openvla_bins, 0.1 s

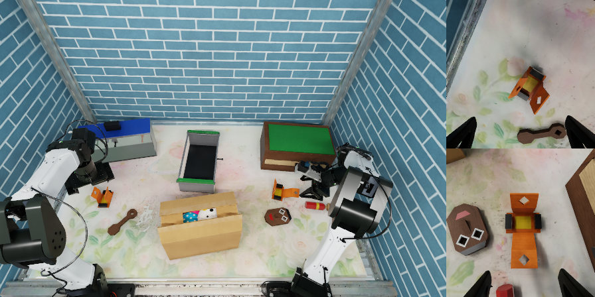R 300 145 917, -60 38 70, 26 -74 62, 68. L -456 127 855, -25 50 83, 83 -33 45, 93. Camera 875, 2 -64 -77

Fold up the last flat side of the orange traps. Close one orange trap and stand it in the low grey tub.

128 128 128 128 128 128 184 128 130 128 127 139 137 254
